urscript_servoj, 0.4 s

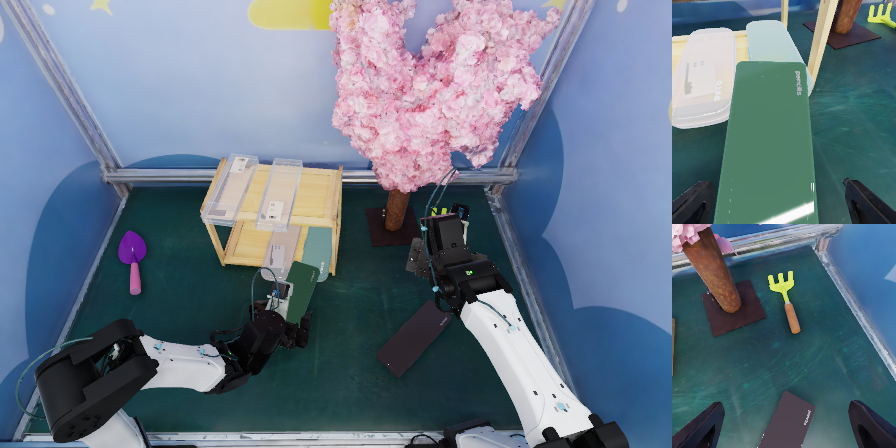R joints 14 70 65 -45 25 23, 334 -293 228, 67 -26 -69, -34 -94 3, 91. L joints -52 97 32 32 -27 -19, 304 35 58, 82 -32 -47, -34 -94 4, 92. Camera -112 -62 890, 63 -1 -78, -1 -100 1
servoj([0.2411, 1.2240, 1.1403, -0.7776, 0.4306, 0.4044]) # right
rq_move(3) # right
servoj([-0.9126, 1.7016, 0.5656, 0.5643, -0.4645, -0.3323]) # left
rq_move(1) # left

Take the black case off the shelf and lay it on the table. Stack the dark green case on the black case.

servoj([0.1914, 1.2200, 1.1643, -0.7365, 0.3877, 0.3681]) # right
rq_move(0) # right
servoj([-0.8951, 1.7585, 0.5387, 0.6596, -0.4489, -0.3022]) # left
rq_move(0) # left
